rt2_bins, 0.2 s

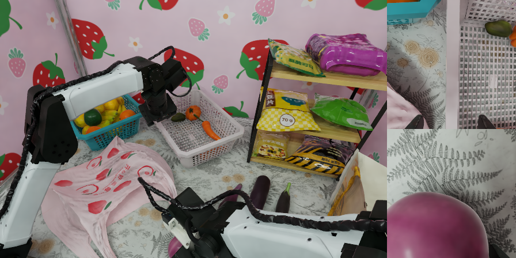R 132 -84 17, 15 27 -95, 87 -48 0, 76. L 475 109 147, 43 18 -88, 66 -73 18, 51. Camera -106 -143 615, 75 18 -63, 23 -97 0

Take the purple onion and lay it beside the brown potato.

0 128 127 129 128 128 128 41 128 128 128 128 128 128 116
